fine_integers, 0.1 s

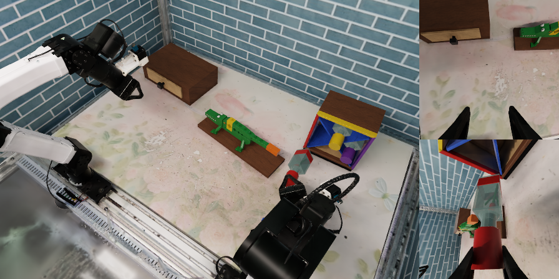R 307 -247 94, 81 50 -31, -5 -47 -88, 32. L 253 269 215, 52 -9 -85, -18 -98 0, 50. Camera -164 -296 817, 51 35 -78, 57 -82 0
30705,-24733,9355,-19014,6253,-9409,3245,25348,26862,21471,29671,-2675,8461,4978

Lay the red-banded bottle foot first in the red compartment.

33183,-25480,11945,-18123,5250,-12044,1540,25353,26861,21482,29670,-2683,8473,4990
